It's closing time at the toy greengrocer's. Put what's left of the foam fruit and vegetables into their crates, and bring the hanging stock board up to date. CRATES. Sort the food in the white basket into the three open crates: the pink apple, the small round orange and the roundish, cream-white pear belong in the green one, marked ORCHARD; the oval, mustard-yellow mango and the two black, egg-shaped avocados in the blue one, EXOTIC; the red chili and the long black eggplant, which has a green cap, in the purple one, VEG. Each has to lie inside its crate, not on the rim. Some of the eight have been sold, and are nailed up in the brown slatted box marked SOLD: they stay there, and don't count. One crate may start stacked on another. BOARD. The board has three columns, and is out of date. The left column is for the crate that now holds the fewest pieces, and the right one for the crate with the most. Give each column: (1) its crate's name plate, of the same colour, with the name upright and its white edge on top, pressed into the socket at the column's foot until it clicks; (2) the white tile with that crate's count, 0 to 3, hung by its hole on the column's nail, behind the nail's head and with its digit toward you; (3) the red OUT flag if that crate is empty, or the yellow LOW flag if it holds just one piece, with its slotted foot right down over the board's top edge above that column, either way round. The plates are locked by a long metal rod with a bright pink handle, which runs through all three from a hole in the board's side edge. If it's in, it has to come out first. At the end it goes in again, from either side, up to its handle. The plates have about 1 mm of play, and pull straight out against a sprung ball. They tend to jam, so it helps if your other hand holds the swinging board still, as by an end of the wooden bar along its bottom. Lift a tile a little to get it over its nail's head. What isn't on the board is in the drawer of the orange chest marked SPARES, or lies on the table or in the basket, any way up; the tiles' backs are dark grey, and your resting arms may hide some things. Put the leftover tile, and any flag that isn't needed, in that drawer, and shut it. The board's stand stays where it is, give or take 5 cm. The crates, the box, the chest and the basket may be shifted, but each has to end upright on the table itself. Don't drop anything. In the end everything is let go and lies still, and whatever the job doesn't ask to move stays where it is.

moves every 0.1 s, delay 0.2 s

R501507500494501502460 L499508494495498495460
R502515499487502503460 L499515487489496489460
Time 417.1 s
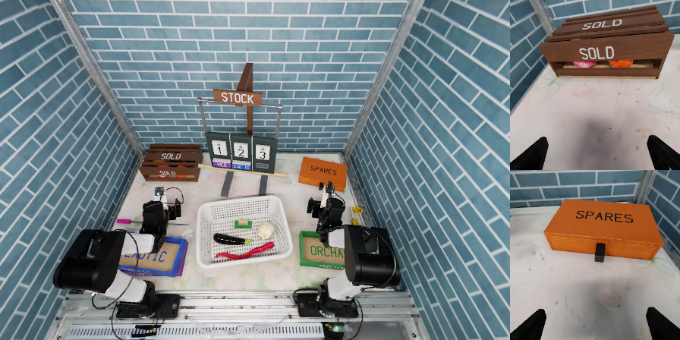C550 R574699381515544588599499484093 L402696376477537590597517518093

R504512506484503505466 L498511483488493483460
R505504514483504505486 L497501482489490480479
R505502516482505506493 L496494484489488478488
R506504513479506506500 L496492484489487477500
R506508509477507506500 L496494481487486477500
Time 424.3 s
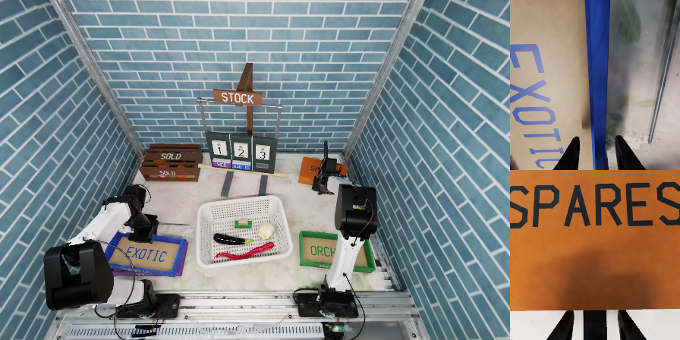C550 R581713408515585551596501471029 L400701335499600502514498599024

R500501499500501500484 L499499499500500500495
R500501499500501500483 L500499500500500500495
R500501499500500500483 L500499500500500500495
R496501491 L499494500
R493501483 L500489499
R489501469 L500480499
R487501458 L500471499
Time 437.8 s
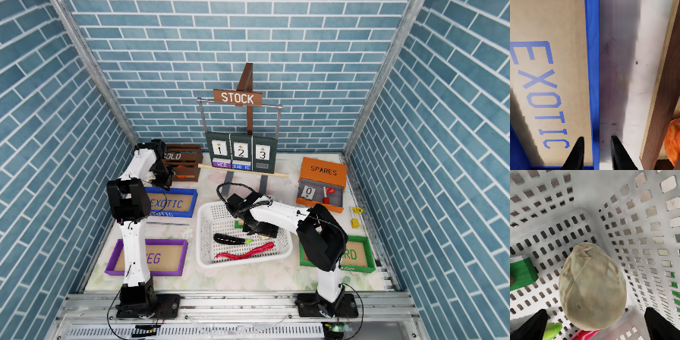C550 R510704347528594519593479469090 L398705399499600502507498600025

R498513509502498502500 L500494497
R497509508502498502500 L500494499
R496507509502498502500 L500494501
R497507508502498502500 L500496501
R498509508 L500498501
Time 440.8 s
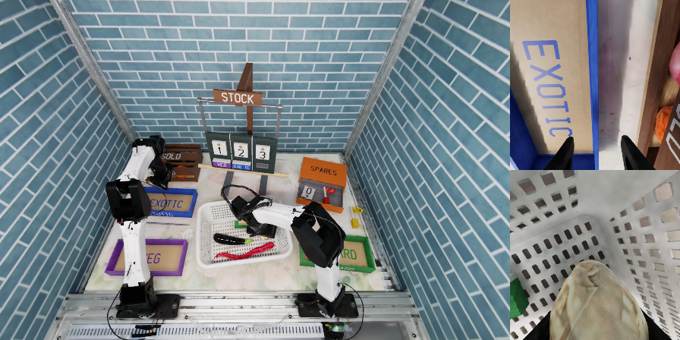C550 R511712350526594521594481471069 L398701399499600502507498600045

R500493500500500500506 L506497496499506499500
R500487500 L513493492499512499500
R498475498 L523487486499519499500
R496464497 L531479482500524498500
R494455496 L535471482502527498500
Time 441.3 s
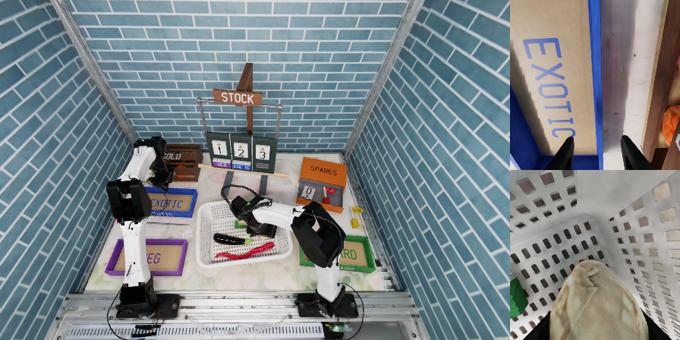C550 R511712350526594521594480471069 L400702397499600499511501599045

R496450494 L535470482503528497500
R504447488501502503500 L531475483502526497500
R513446484502504504500 L527481483501524497500
R519448481501505505500 L523485485501522497500
R525452482502507506500 L523485484501521496500
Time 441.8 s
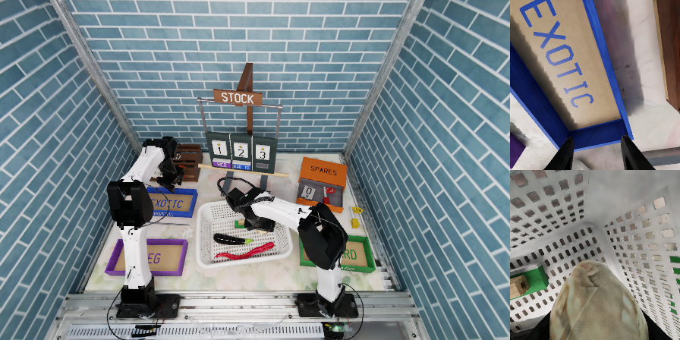C550 R510699350526594521594481471069 L413695389499600499541502591045

R529457483502508507500 L525483485502521496500
R530464484502509507500 L524483488503520496500
R536474482501511506500 L525483487503520496500
R540483480499512504500 L525484487503521496500
R539488482499512504500 L523485487503519496500
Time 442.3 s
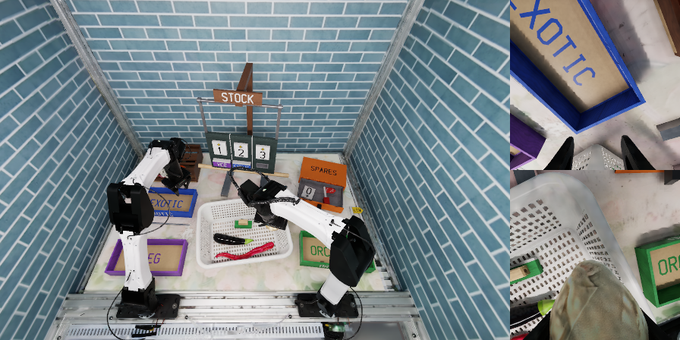C550 R519683347522594525592488463069 L421691383500600498562502579045

R540493483498514503500 L524485487504520496500
R540497482498515503500 L524485487504520495500
R538501482498515503500 L523485488504519495500
R538505482497515502500 L524485488504520495500
R537507483497516502500 L526486487504521496500
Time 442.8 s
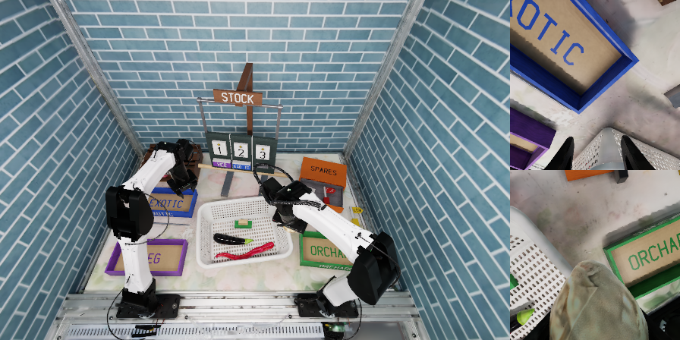C550 R537680342525595521585489448069 L429688377501600500578499563045

R531508485497514502500 L523487488504519496500
R530512485498515501500 L525487487504521495500
R531514486498517501500 L525487486504522495500
R524512489499515502500 L521489489504519495500
R523514489500515502500 L523490488504519495500
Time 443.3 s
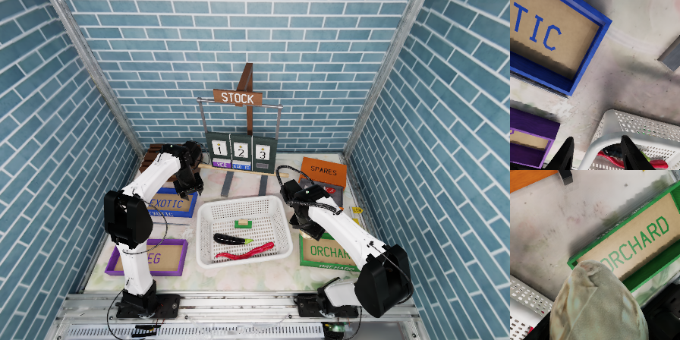C550 R552684337531595511572484433069 L437684372503600502590497543045

R523518487499514501500 L523491488504519495500
R524520485499514501500 L522492489504519495500
R514523490500510501500 L526492486504522495500
R504526497502505502500 L529493484504524494500
R498518502504502502500 L533495482504527494500
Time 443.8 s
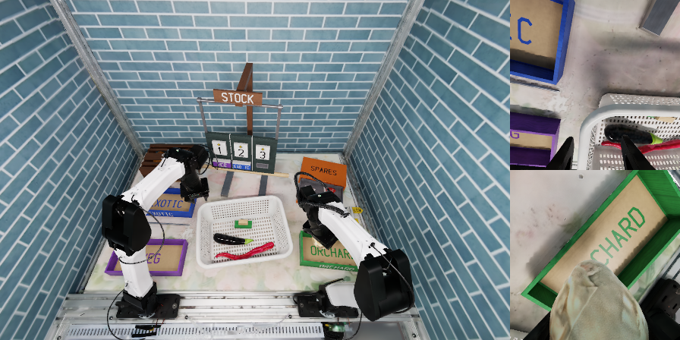C550 R564692331534594499558478421069 L445683366505600503598494521045

R497509504504502502500 L535496481504528493500
R497502504504502502500 L534497481504528493500
R498501502503502502500 L534497481504528492500
L534498482505529492500
R498501499 L534498482505529491500
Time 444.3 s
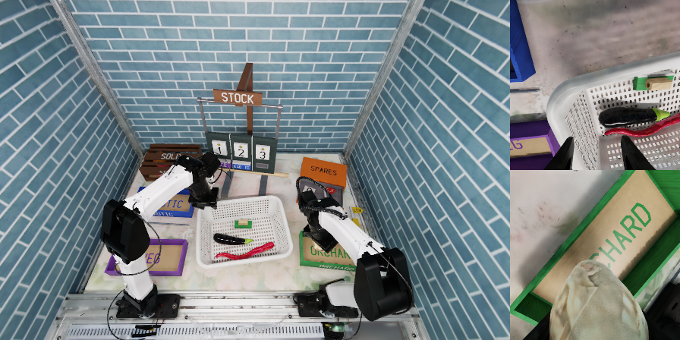C550 R565697331534594500557479420069 L456683358509600503599491490045

R499500498 L534499482505529491500
R499500498 L535499482505529491500
R499499499 L536499481505529490500
L536499481505528490500
L536498481505528490500
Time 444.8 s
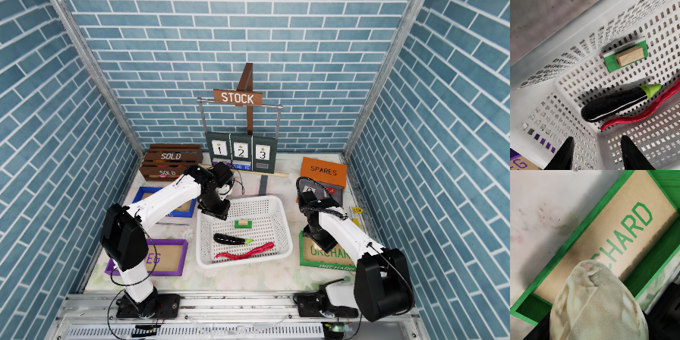C550 R565698331533594500556481419069 L467686349514599501589488457045

L536498481506528489500
L536498481506528488500
L537499481506529488500
L539499483507528487500
L542500483508528486500
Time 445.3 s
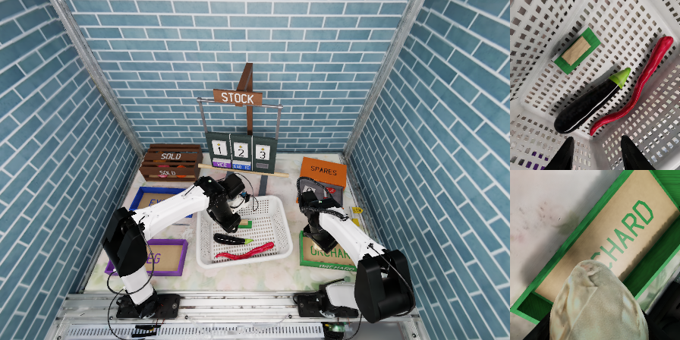C550 R565698331532595501555481419069 L477689340520598499570485430045

L537504482506525488500
L532505484504521490500
L526505488503516491500
L522506490501513492500
L517505493500509493500
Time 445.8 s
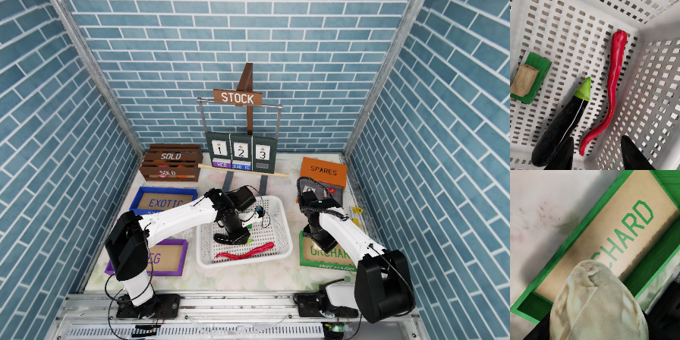C550 R565698331532595501555482419069 L488692333526596498545485412045

L515506497500507494500
L514507499500505495500
L514509499499504495500
L514511499499504496500
L513512499499503496500
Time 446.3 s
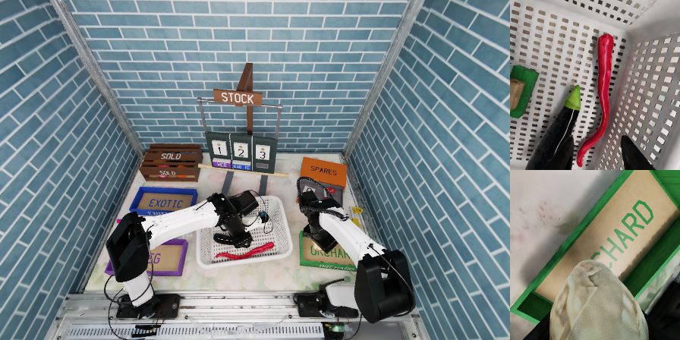C550 R565698331532595501555482419069 L491694331529596497539486409045

L513512499499503496500
L512509500499503496500
L511506501499502496500
L510503501499502496500
L509503500499502496500
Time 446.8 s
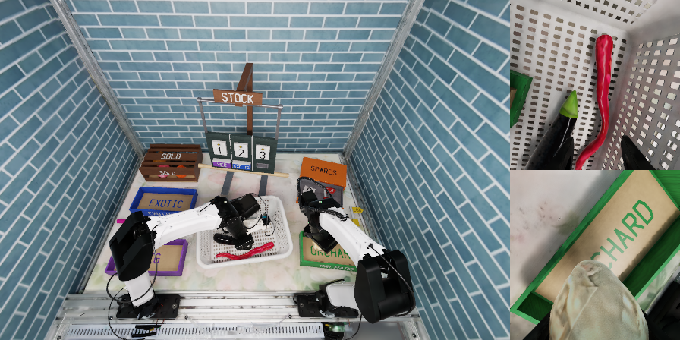C550 R565698331532595501555482419069 L492698330529596497538486408045

L509502499498502496500
L508502499498502496500
L508502499498502497500
L506501500499502498500
L503500500
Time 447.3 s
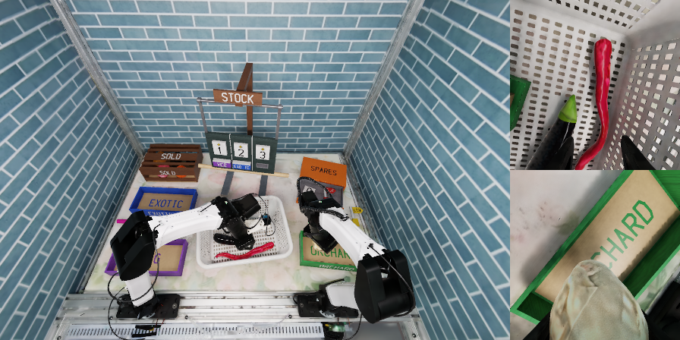C550 R565698331532595501555482419069 L493698330531595496537485408045

L502498501
L502497501
L501497501
L501497502
L501497502
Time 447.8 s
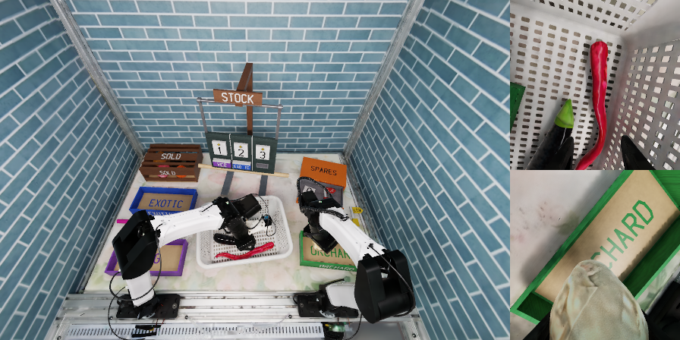C550 R565698331532595501555482419069 L494699330532595495535483408045

L501497502
L501497502
L501498501
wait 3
R500509500500500500490 L503512499
R499518500 L506524497500498500500
R500518500 L506524497
R499523500 L504528495
R499526503 L503526496
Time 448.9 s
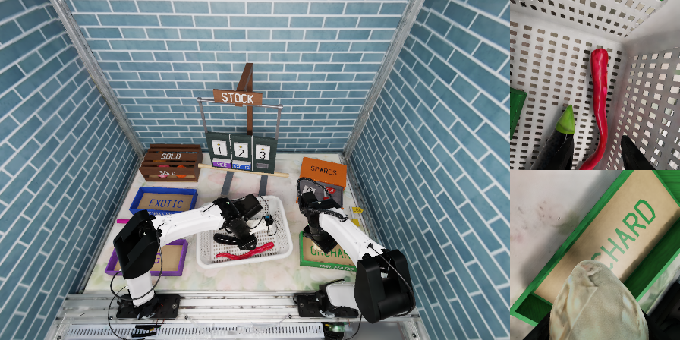C550 R565699331532595501555482419069 L496700330533594496535483408045

R499524502 L502521497
R499524502 L501521497
R499521504 L500520497
R499522502 L499521497
R499520502 L498520496
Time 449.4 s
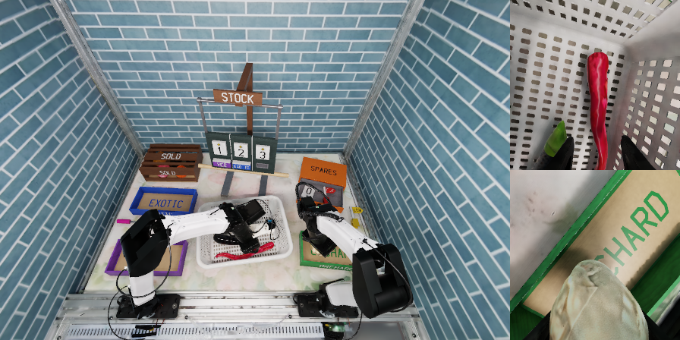C550 R565706331532595500555481419069 L499706330534594496535483408045

R499514502 L498520496
R499510502 L498519496
R500507500 L497520496
R500507499 L497520496499498503500
R501507498 L497519496500498503500
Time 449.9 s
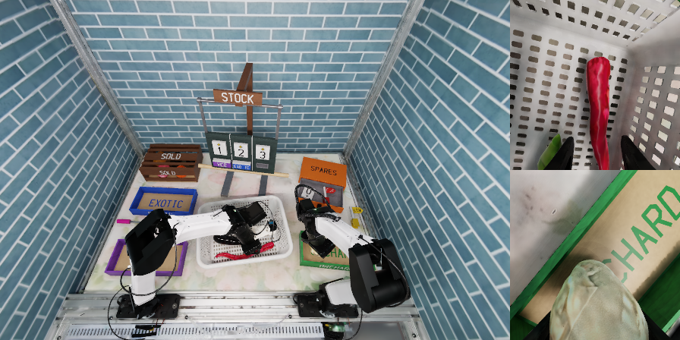C550 R565710332532595502555483419069 L500709330534594496535483408045

R501507497 L496516496
R500506497 L495513496
R500504499 L494511497
L493511497500498503500
L493511497499498503500
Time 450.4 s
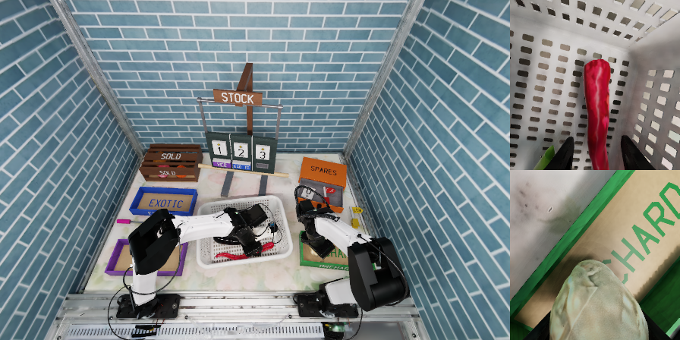C550 R565711331532595501555482419069 L501712330534594496535483408045

L493511497499498503500
L494509498
L496506499
L498503500
hold
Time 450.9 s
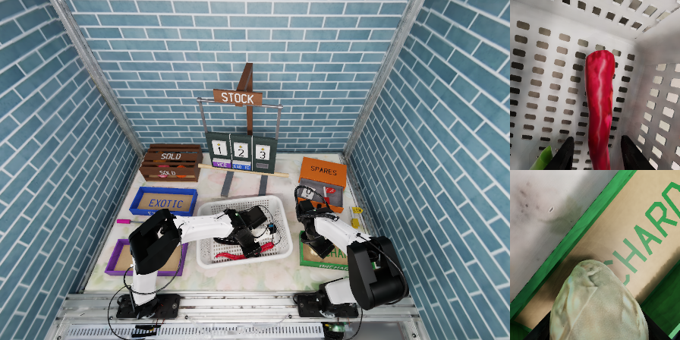C550 R565712331532595501555482419069 L500714329533594495536483408045

hold
hold
R500500499499500500514 L500501499500501500495
R500500499499500500514 L500501499500501500495
R500500499499500500511 L500500499500501500492
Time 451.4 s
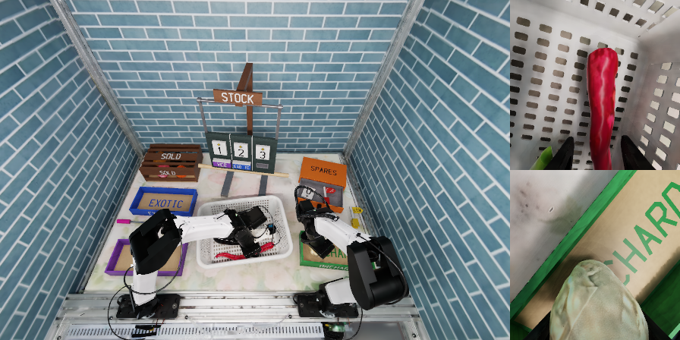C550 R565712331532595501555482419070 L499714329532595496537483409044

L500500500500501500492
L500499500500500500492
L500499500500500500492
L500499500500500500492
L500499500500500500492
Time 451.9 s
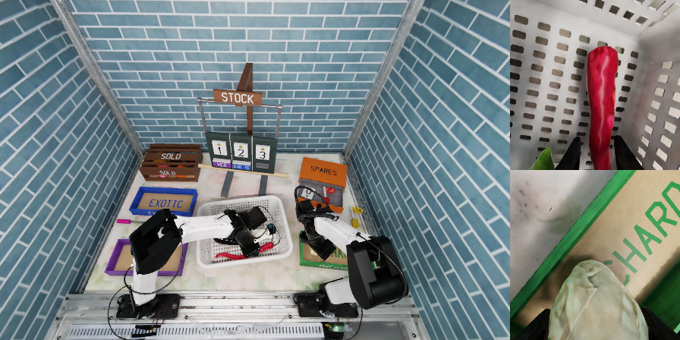C550 R565712331532595500555481419082 L499715329532595496537483409031

L500499500500500500492
L500499500500500500492
L500499500500500500492
L500499500500500500492
L500500500500500500493
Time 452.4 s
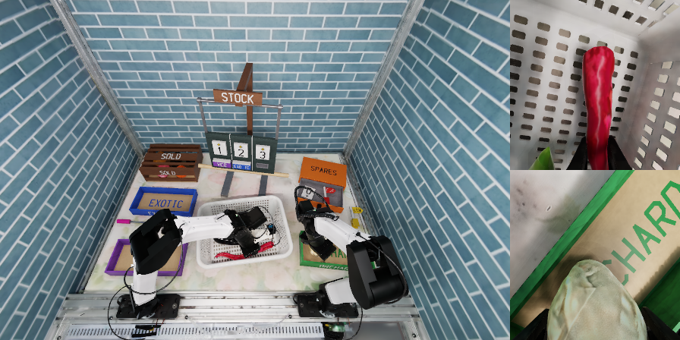C550 R565712331533595500555481419082 L499715329532595496537483409018

L500499500500500500493
L500499500500500500495
L500500500500500500506
R498489501 L500494500
R496480501501499500500 L500487500
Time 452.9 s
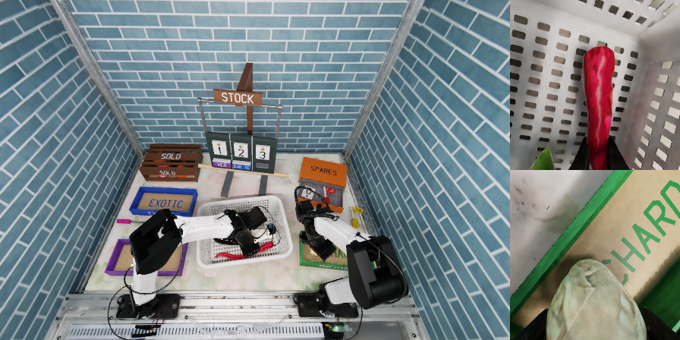C550 R565712331532595500555481419082 L499715329532595496537483409016

R494472502 L498475501
R494468500 L496463503
R494467497 L496453504
R495467495 L497446504502500497500
R497474503499497501500 L494451503504505499500
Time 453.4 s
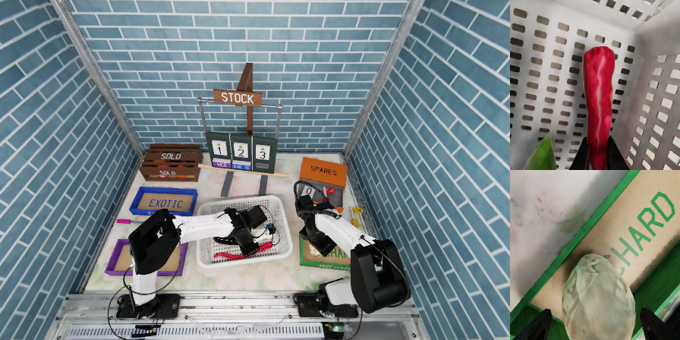C550 R563704332532595501556482419082 L498712328530595494537483409016

R500481511498493503500 L488460502506509502500
R501487519497489505500 L484467501507513505500
R502490522496487506500 L482469501509514507500
R503493531497483507500 L479464501510518506500
R505494538499481508500 L476459500510522506500
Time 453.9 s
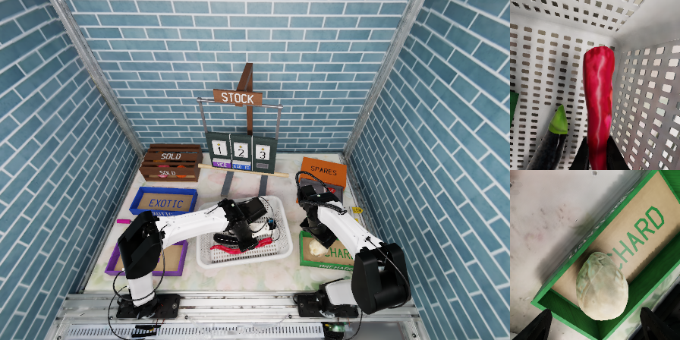C550 R563696337529596501561483422082 L496699328527596495530487406016

R503497532500484507500 L480465500508518504500
R502498532502483506500 L473468500505517502500
R502498533504483506500 L464473498502515502500
R504498536505483506500 L458473498501515502500
R504498538506483506500 L452477497499512501500
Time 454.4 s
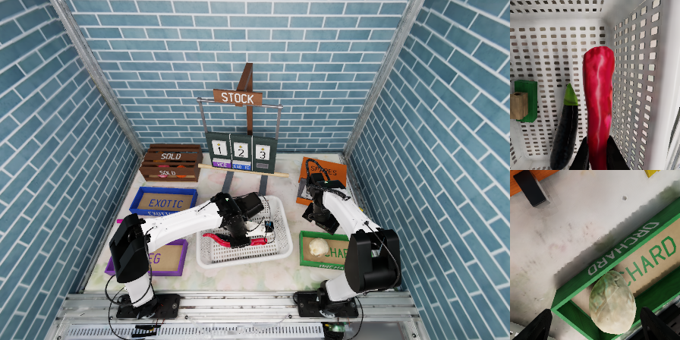C550 R565694347522598501574484434082 L490689328521598498510496401016

R503498538506482506500 L449484494496511500500
R503498538507482506500 L448488491493509499500
R501498530506486504500 L464491491494507499500
R501498530507486504500 L466491490494506497500
R501498533508485503500 L464492489493505495500
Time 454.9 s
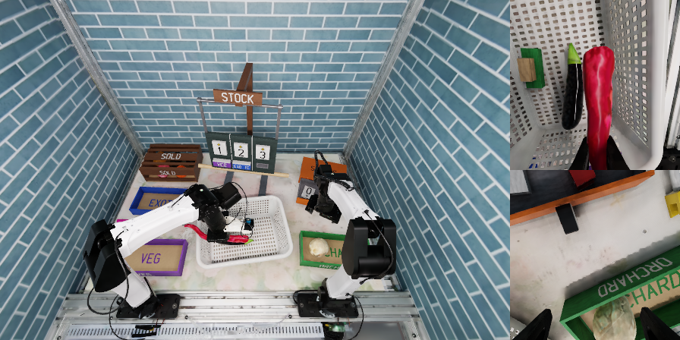C550 R568695358514599505585490448082 L472682329519598495499495400016

R504499538509484504500 L455492489492504494500
R503498532509488503500 L466492491494503495500
R503501529508489503500 L469493489495502494500
R504504528507490502500 L467496488495501494500
R506507531507490502500 L458496488495498493500
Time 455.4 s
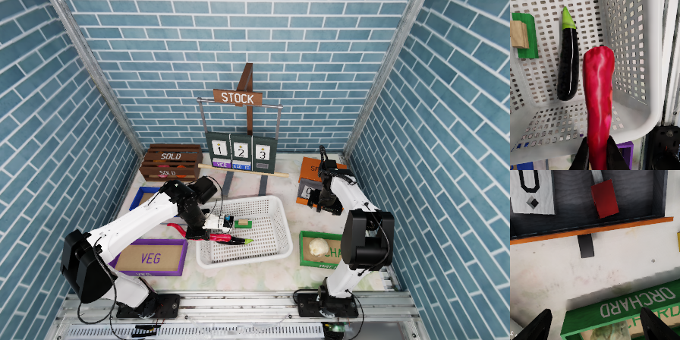C550 R570696366509599510592495460082 L458680329522597490498490400016

R505505527506492502500 L467495490496499494500
R502507522506494501500 L469496488497499493500
R500509519507496501500 L468499488497497493500
R499513517507497501500 L460500488498494493500
R499512514505498501500 L473498490498497494500
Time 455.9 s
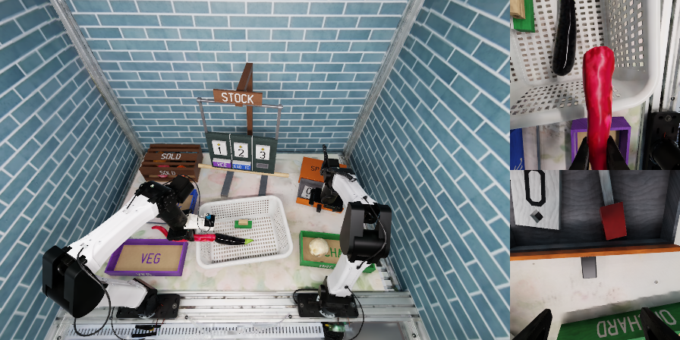C550 R572700371507599512595498468082 L443680328527596490502489401016

R499509509504499501500 L475500489499497495500
R499504508504499501500 L472504489499496496500
R499502507504499500500 L464507488499493496500
R499502506503499500500 L462509489500493498500
R499502506503499500500 L464513489500494499500
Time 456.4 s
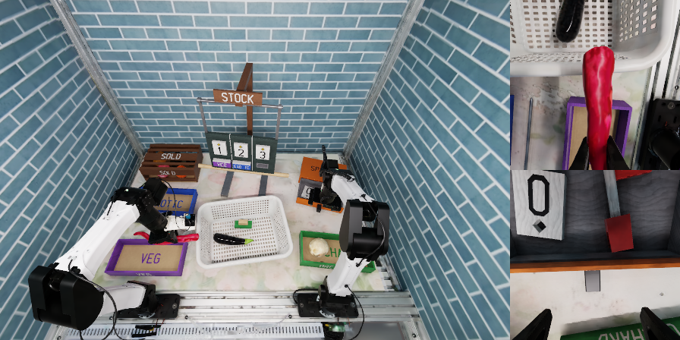C550 R572702374506599514595499469082 L428682327531595494513489401016

R499501504 L463516490500494500500
R499501503 L473512493500497500500
R499500502 L476515492499497501500
R499499502 L480518489498497500500
L480522486496494500500
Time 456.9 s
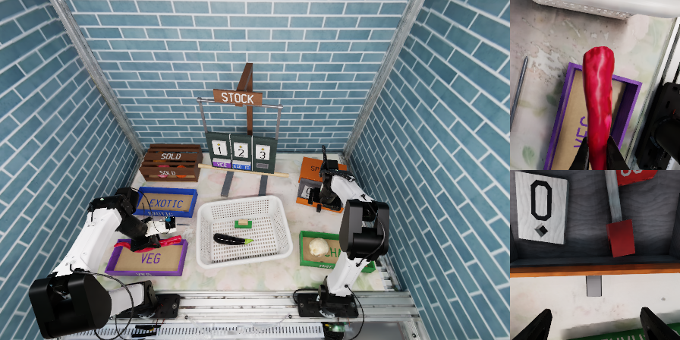C550 R572703375506598516595499470082 L414687324531595498526489404016

L482519488496495500500
L486515491496496500500
L491514493497498500500
L496513494
L499512495
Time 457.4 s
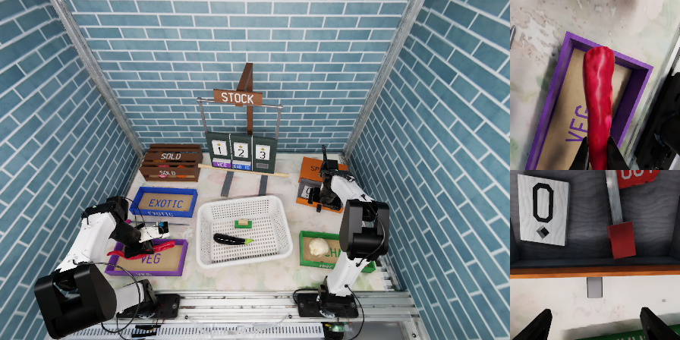C550 R572703375506598517595499470082 L406694321531595497534486407016

L500511496
L500511496
L500511496
L500510496
L500507496
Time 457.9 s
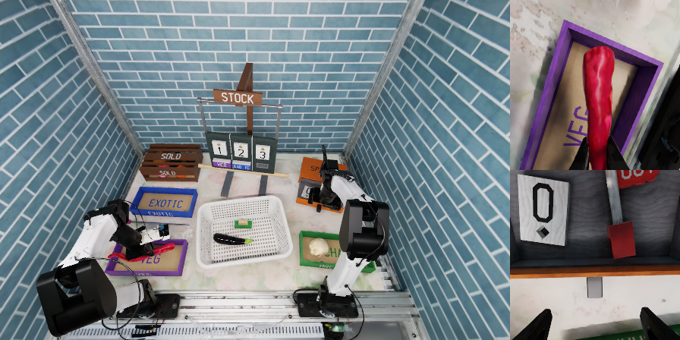C550 R572703375506598517595499470082 L406698321530595497534486407016

L501504495
L501502495
L501502494
L501501494
L501501494
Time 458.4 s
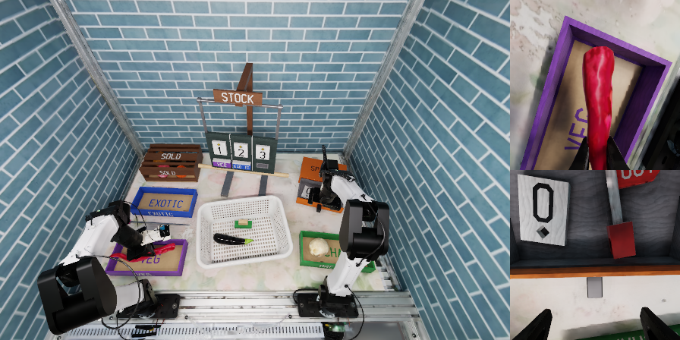C550 R572703375506598517595499470082 L406700322530595497534487407016

L501501494
L502501494
L502500495
L502499497
L501499498
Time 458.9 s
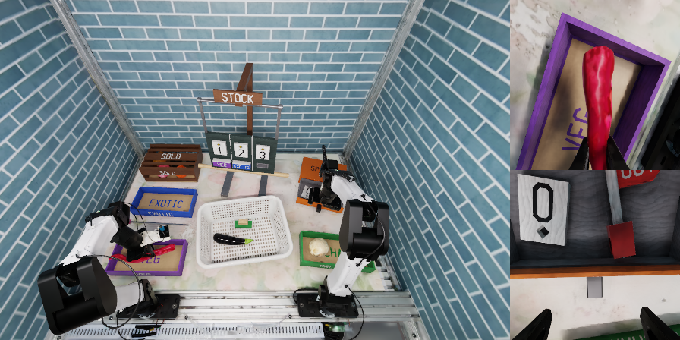C550 R572703375506598517595499470082 L406700321530595497534486407016

hold
hold
hold
hold
R500500500500500500495
